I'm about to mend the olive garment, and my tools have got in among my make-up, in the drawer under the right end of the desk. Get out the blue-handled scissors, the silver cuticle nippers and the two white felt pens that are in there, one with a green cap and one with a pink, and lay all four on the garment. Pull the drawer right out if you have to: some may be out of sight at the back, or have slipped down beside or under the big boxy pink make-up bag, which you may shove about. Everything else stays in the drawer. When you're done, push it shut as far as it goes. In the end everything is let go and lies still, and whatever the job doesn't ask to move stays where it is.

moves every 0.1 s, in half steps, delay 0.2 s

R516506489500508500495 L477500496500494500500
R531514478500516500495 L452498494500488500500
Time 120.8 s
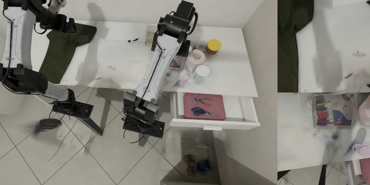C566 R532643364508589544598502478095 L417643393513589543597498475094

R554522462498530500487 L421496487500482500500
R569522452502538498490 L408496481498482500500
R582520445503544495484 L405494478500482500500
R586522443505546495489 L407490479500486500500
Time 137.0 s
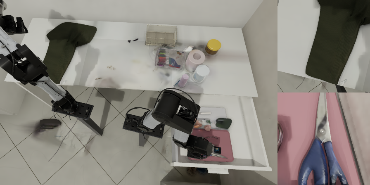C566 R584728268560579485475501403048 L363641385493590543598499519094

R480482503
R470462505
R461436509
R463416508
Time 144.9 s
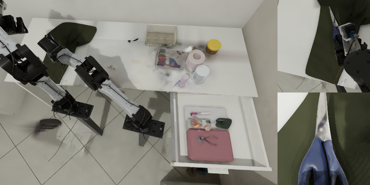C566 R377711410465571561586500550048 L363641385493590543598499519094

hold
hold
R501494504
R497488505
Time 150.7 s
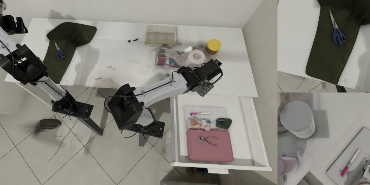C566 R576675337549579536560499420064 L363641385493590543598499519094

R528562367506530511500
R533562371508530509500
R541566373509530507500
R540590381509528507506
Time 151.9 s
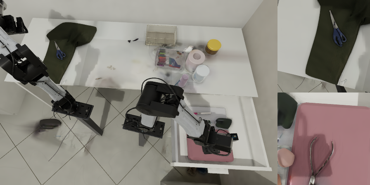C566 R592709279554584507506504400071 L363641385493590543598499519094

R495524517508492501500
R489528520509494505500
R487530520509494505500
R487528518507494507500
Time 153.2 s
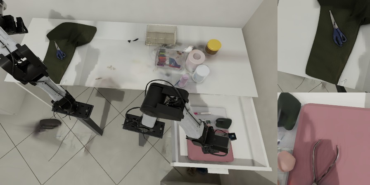C566 R593713280556582510510506401071 L363641385493590543598499519094

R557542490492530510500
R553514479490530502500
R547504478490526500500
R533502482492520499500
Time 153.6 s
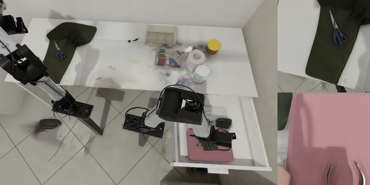C566 R597724284547588507502507400071 L363641385493590543598499519094

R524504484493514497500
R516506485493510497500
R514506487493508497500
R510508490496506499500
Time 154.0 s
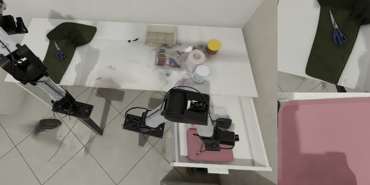C566 R600726282547588502495505400071 L363641385493590543598499519094

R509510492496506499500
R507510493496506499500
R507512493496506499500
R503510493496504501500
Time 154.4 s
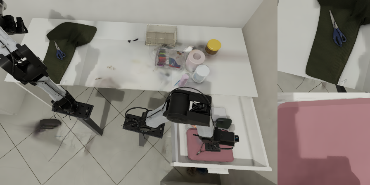C566 R601728282548588501494505400071 L363641385493590543598499519094

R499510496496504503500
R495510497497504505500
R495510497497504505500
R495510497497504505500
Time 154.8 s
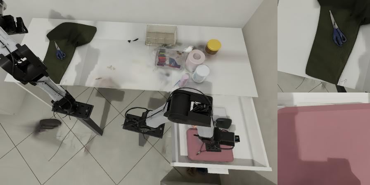C566 R602728281550587501494504400071 L363641385493590543598499519094

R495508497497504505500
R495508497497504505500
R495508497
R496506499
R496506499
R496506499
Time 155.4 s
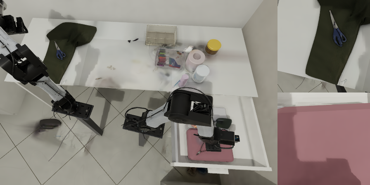C566 R603728281549587499493503400071 L363641385493590543598499519094

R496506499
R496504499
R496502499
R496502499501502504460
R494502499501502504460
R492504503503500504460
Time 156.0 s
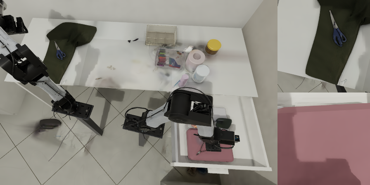C566 R603728281549587498492502400062 L363641385493590543598499519094

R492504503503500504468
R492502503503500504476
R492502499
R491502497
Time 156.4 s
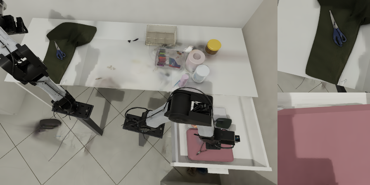C566 R603728281550587499492503400002 L363641385493590543598499519094

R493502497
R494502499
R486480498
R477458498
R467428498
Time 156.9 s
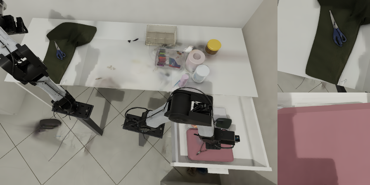C566 R603728281549587499492503400000 L363641385493590543598499519094

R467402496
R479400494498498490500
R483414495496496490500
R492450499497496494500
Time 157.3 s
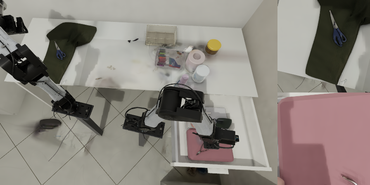C566 R597720281545589499490504401000 L363641385493590543598499519094

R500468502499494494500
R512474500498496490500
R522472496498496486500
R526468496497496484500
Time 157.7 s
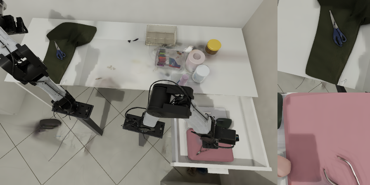C566 R592715281542591499490504401000 L363641385493590543598499519094

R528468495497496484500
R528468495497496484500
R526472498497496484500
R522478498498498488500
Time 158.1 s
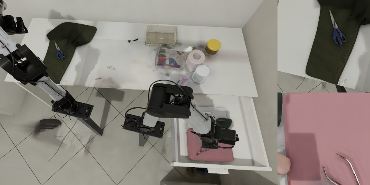C566 R592715281542591499491503400000 L363641385493590543598499519094

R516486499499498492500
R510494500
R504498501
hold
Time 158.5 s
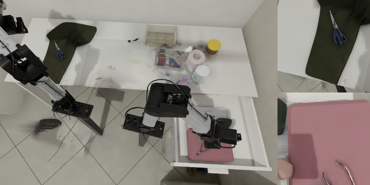C566 R595712280547588499492503400000 L363641385493590543598499519094

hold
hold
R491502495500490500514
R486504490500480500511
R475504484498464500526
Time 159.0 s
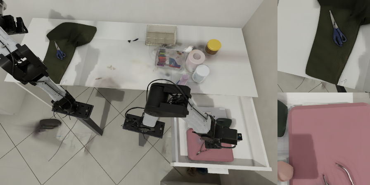C566 R595712281548588499493503400001 L363641385493590543598499519094

R467506483498450502517
R460508491499438504528
R457510495499432504519
R456510502499430504526
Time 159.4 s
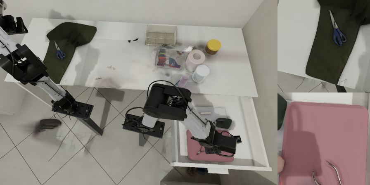C566 R593711276550587504507501400032 L363641385493590543598499519094

R452518506501432506517
R456524514504440510517
R458526517506450511509
R468522524508466511505
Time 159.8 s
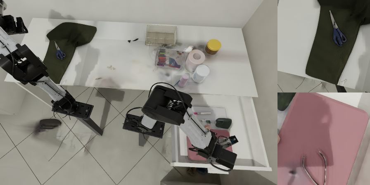C566 R589709271549586515535496406063 L363641385493590543598499519094

R472520525510478510500
R476520526512486510500
R479520522512492510500
R481520521512496510500
